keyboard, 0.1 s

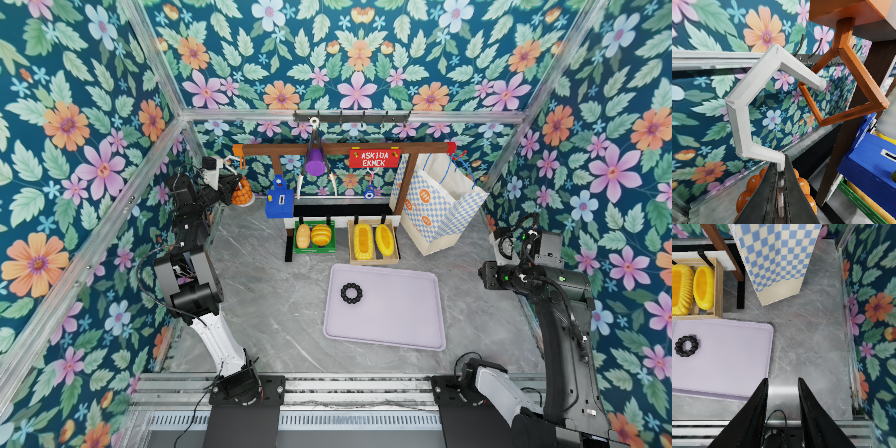R 407 645 358, -1 83 56, 100 1 0, 33. L -307 597 669, 59 5 81, 81 1 -59, 7. Camera 901, 1 78 63, 100 -1 0

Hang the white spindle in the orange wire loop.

R> x1 L> d3 f1 x7
